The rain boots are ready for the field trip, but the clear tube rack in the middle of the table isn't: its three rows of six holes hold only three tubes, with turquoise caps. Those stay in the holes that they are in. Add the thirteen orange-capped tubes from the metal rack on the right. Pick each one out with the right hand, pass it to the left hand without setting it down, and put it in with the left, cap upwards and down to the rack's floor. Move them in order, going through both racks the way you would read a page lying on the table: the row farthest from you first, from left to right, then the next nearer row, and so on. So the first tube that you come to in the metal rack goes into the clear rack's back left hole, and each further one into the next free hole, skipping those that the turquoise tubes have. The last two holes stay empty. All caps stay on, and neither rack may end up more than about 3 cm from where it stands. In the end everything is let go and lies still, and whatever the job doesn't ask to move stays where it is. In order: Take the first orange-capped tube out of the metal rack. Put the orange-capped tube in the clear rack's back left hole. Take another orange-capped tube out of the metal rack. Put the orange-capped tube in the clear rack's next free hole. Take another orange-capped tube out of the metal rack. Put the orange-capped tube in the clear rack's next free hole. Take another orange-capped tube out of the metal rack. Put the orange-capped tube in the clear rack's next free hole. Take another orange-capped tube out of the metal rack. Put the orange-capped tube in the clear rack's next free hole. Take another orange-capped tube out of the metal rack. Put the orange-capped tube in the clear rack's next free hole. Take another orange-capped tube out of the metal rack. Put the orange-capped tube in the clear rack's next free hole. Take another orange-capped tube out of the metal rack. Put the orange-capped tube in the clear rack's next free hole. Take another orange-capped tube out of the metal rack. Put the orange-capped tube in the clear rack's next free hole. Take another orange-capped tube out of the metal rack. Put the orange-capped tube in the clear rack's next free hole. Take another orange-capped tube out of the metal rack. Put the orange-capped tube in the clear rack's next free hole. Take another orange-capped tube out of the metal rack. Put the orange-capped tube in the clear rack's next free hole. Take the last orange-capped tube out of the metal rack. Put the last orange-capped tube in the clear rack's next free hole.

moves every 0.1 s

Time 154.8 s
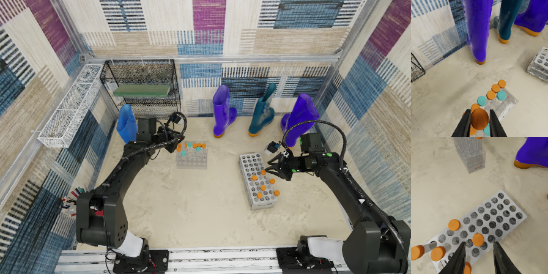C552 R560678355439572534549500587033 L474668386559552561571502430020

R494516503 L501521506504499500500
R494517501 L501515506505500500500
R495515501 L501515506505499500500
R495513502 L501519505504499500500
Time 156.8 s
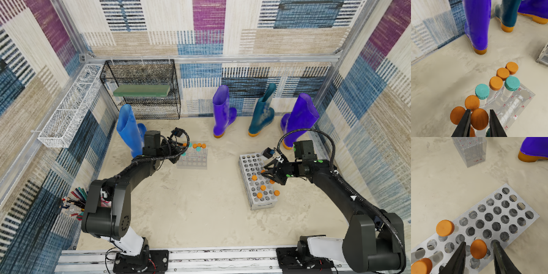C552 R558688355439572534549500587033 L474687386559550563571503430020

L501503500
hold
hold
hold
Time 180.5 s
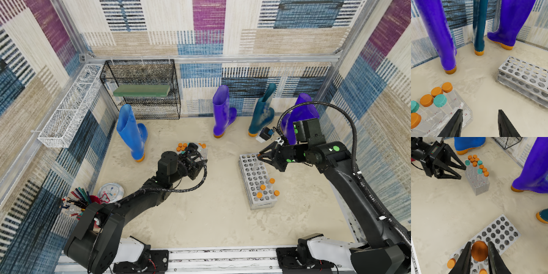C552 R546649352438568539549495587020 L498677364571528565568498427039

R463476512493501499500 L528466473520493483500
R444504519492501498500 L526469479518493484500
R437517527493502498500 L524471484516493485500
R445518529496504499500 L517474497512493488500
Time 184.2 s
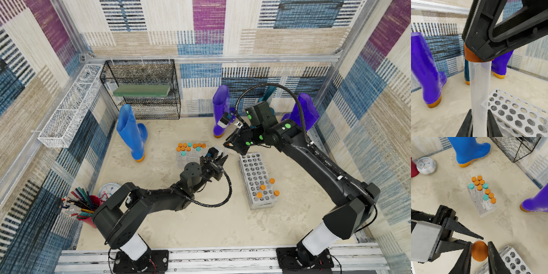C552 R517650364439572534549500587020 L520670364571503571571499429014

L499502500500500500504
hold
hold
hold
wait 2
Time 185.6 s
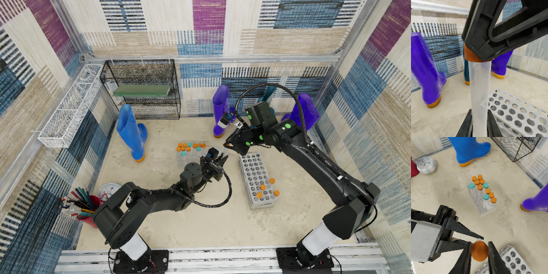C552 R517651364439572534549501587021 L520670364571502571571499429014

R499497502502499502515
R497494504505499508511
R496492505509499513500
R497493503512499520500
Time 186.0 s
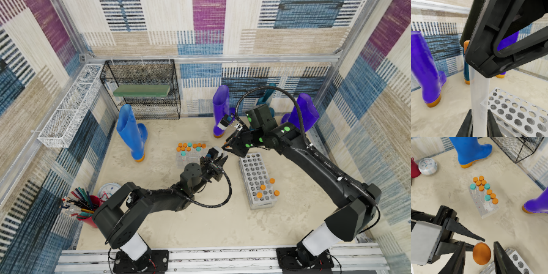C552 R516653364436569534548501588034 L520671363571503571571499429014

R499488503516499525500
R498485505519500529500
R496482507521500530500
R493485508519500527500
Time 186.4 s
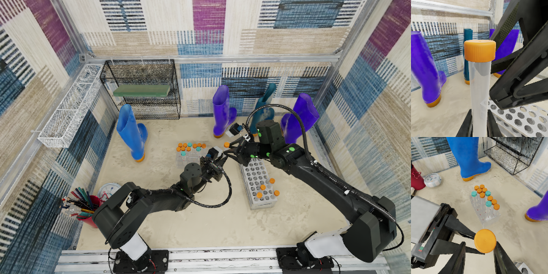C552 R518658362424551541549503587034 L520671363571503571571499429014

R493486509518500524500
R494489508515500519500
R497492507512500514500
R499491505509500510500
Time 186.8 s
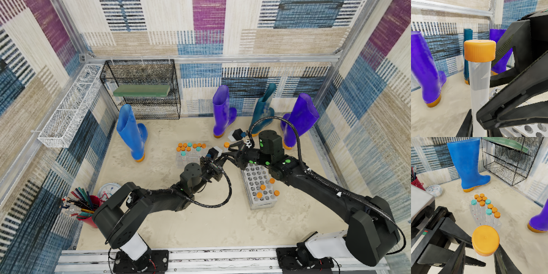C552 R516661363419538544548502587034 L520671363571503571571499429014

R500493504507500507500
R501495502505500505500
R502497502503500503500
R502497502503500503500
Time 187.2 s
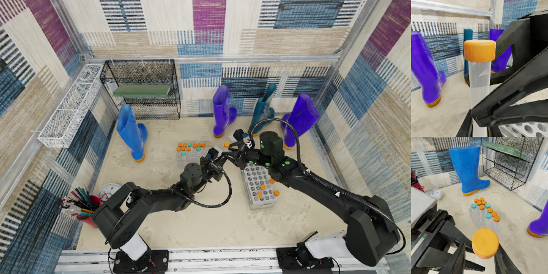C552 R516660363417534545548501588034 L520671363571503571571499429014

R503497502503500502500
R503497502503500502500
R503498502502501502500
R502498501
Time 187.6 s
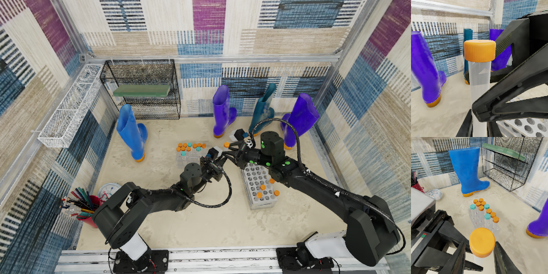C552 R516660364417533545548501588034 L520671363571503571571499429014

R501497500
R501496500
R501497500
R501498499
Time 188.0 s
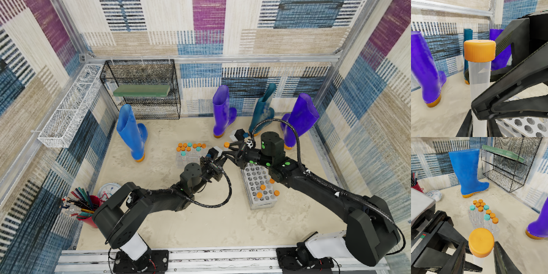C552 R516660364417531546548500588034 L520671363571503571571499429014

hold
hold
hold
hold
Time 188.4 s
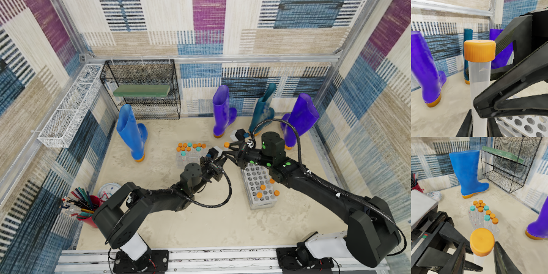C552 R516659364417531546548500587034 L520671364571503571571499429014

hold
R500501500500500500494
R500501500500500500494
R500501500500500500488
R500500500500500500488
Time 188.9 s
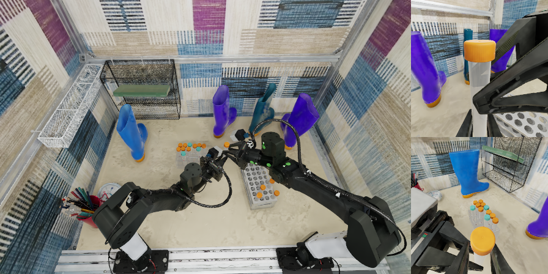C552 R516659364417531546548500587022 L520671364571503571571499429014

R500500500500500500488
R500500501500500500489
R499500500500499500491
R499500500501499500492
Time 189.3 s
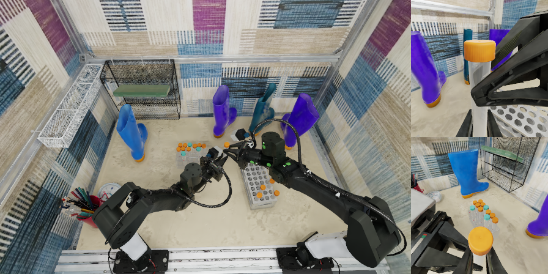C552 R517659364417531546549502587015 L520671364571503571571499429014

R499500500501499499495
R499500500502499499495
R499500500502499499504
hold
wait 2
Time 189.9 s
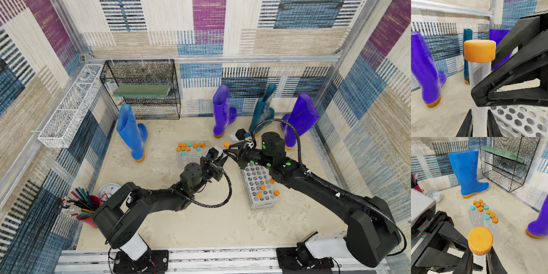C552 R516659364417531546549502587015 L520671364571503571571499429014

R499500500501499499506 L500499500500500500517
L500500499500500500517
L491508490497500503512
L482516481494500505500
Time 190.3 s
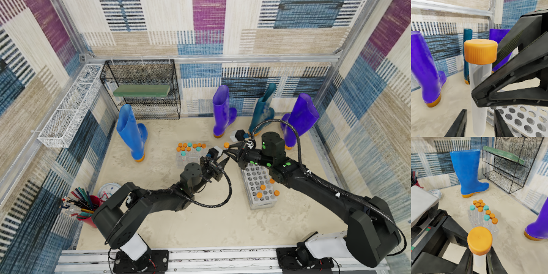C552 R516659364417531546548498588015 L519671363571504570571499429030

R500500501497501501500 L478501477488500511500
R500500501497501501500 L479484477483500516500
L486467485477500521500
L492466492472500526500
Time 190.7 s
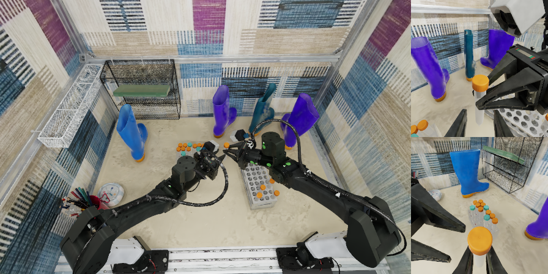C552 R516659364417531546548499588015 L515653358570514570571499429030

L501488501469500529500
L506513504466500532500
L510535508473500525500
L511542508482500517500
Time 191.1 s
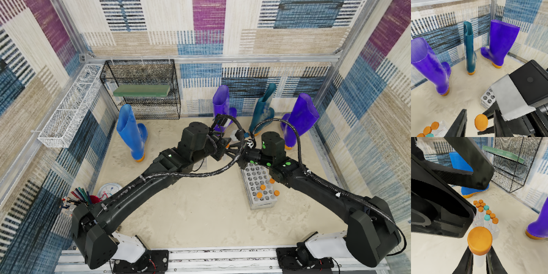C552 R516659364417531546548500588015 L519642363565539565571499430030

L505542502488500511500
L505527502493500507500
L504512502497500503500
L504504501
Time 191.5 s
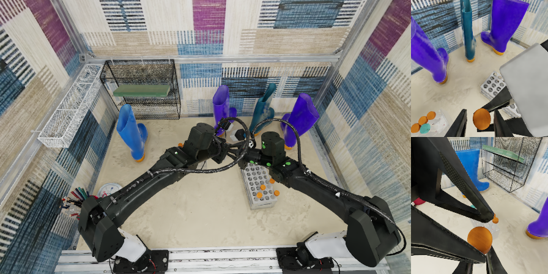C552 R516659364417532546548501588015 L519650364562549561571498430030

L503503500
L503504500
L503504500
L503504500
L502504500
L501504500
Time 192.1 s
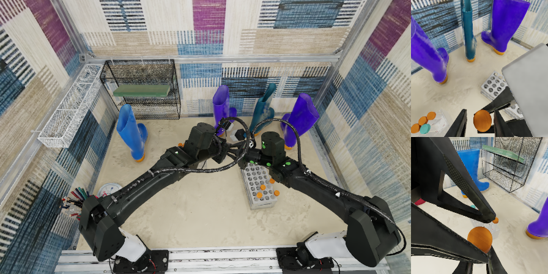C552 R516659364417532546548501588015 L519651364561549562571499430030

L501502500
hold
hold
hold
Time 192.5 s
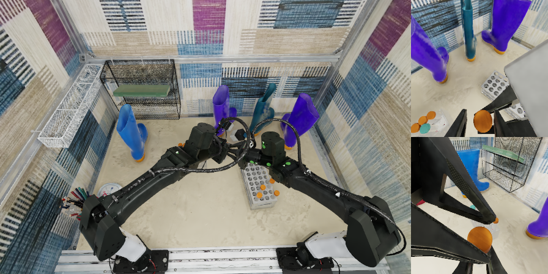C552 R516659364417532546548501588015 L519651364561550561571499430030

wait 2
R500499500500500500504 L501500499500500500494
L500500500500500500494
L500500500500500500488
L500500500500500500488
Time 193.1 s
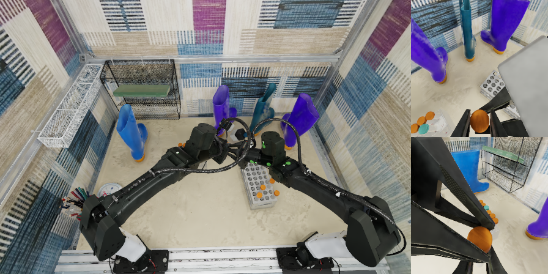C552 R516659364417531546548500588014 L520651364562550561571499430021

L499500501500499500488
L499500501500499500489
L499500501500499500494
L499500501500499500494
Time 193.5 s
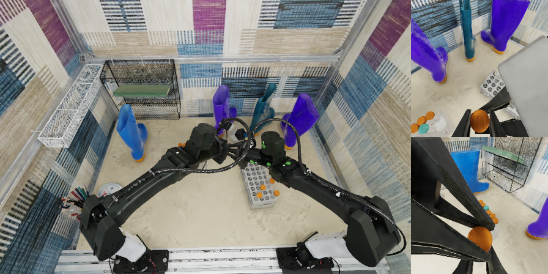C552 R516659364417531546548500588014 L520651364561550561571499430020

L499500501500500500494
L499500501500500500504
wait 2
R500501500500500500518
R500501499500500500518
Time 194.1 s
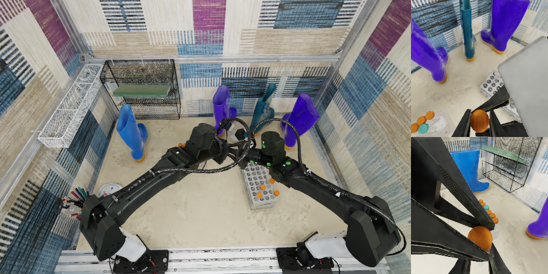C552 R516659364417532546548501588025 L520651364561550561571499430020

R509501495500500500512 L494499503
R518501491 L489500506
R536506483501499500500 L479500512
R549510475501497500500 L470500516
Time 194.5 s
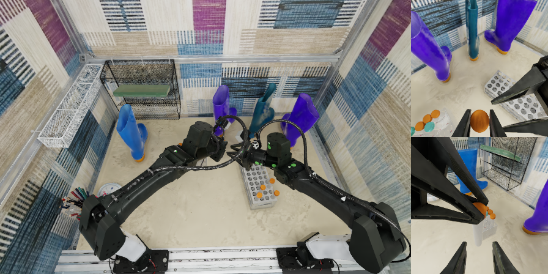C552 R523660362418531547550501587031 L516652367560550563573498432020

R558517470501494499500 L465501519
R559522468501491499500 L463501518501504500500
R559528465500488499500 L462502518501505500500
R558532462499486499500 L463502517501506500500
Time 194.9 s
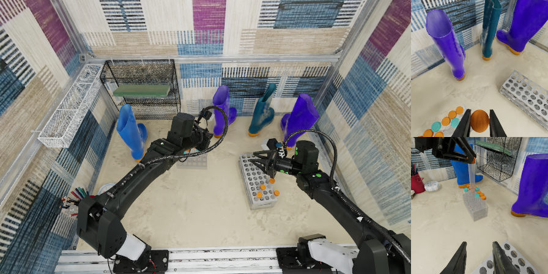C552 R546665357418532548550499587031 L502652377557550565576498435020

R555533459499484500500 L464504517501507500500
R552534456499483502500 L465507518500508500500
R541533458498483503500 L473511515500508500500
R531527462499485505500 L480514512500508500500
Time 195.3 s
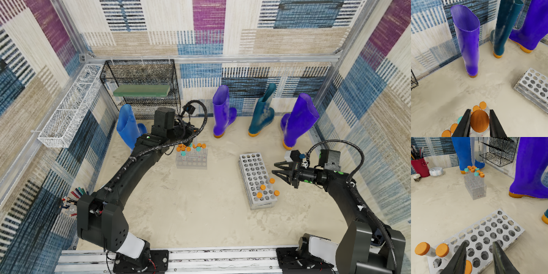C552 R567676351416536541544500590031 L489654385557550565576498435020

R516516466501487506500 L491511505501508499500
R508508469502490506500 L496509501502508499500
R500500475502493505500 L500506499502507499500
R495495482502495505500 L502505498501505499500
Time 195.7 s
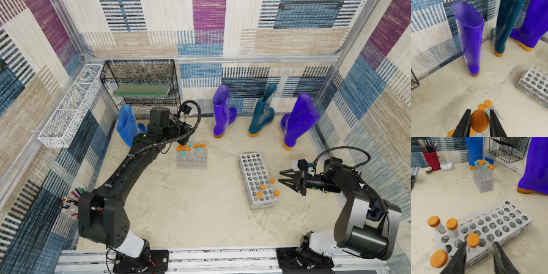C552 R571681345413535534536498593031 L486656387559550563574498433020

R494493488500497505500 L502505498501504499500
R495494492498499505500 L502505498501504499500
R496495494497500506500 L502505498501504499500
R496495494496501506500 L502506498501504499500
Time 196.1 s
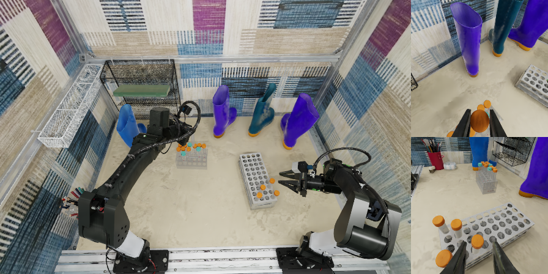C552 R571680343412533533534496594031 L486656386560549563573498432020

R497496495496501505500 L501505499
R498498496497501504500
R498500497498500502500
R499501498
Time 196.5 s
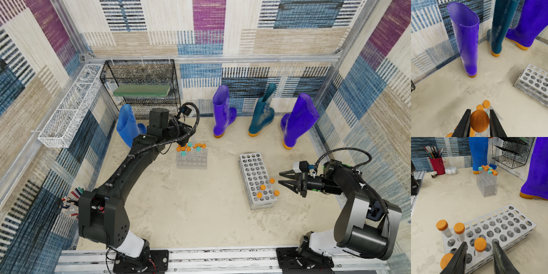C552 R570679342411531533534499594031 L487657386562548562571498430020

R499502498
R500502499
R500502499
R500502499
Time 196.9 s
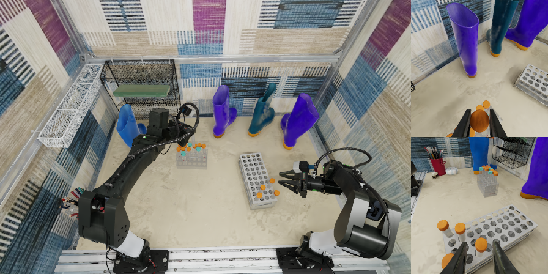C552 R570679342411531533534499594031 L487657386562548561571498430020

hold
hold
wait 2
R501512502501500499500 L500511502501499500509
R502523503502500498500 L500521504503499500500
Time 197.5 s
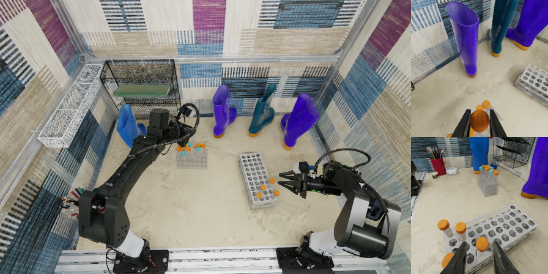C552 R570681342410530532534500594031 L487659386562549561571498430020

R502531504503500498500 L500531503
R502533505504500498500 L501531504503499500500
R502531506504500497500 L501522505504499500500
R502529506504500498500 L501515506504499500500
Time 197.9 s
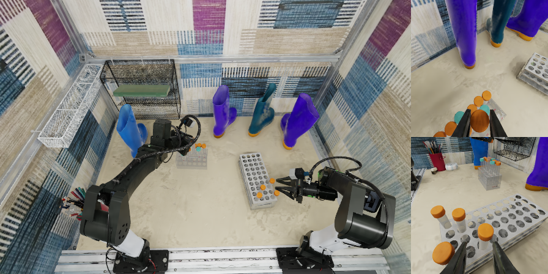C552 R570691341410530532534502594031 L487672385562551560571496430021

R502524506504500498500 L501511506505499499500
R501520506503501498500 L500510506505499499500
R498512507503501498500 L500514505504499500500
R496507509 L500515504503499500500
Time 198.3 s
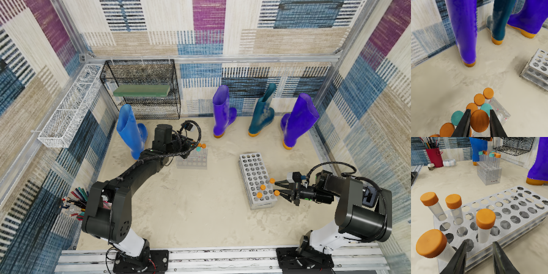C552 R570697341411531533535502594031 L487678386562549561571497430021

R494502510 L499515504503499500500
R492499510503500499500 L499514503
R493496510503500499500 L499512503
R494495509503500499500 L499509502
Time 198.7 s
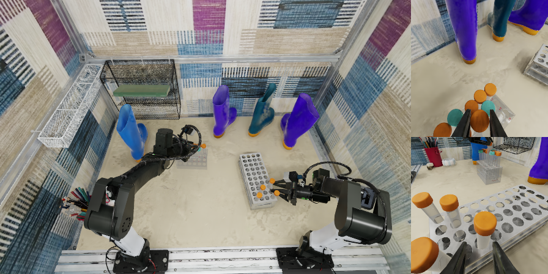C552 R567698342411531533535503594031 L487683386562549561571498430021

R495495507503500499500 L499507502
R495496504503500499500 L499506502501499500500
R495496504504499499500 L499507501
R495496504504499499500 L499508501499500501500
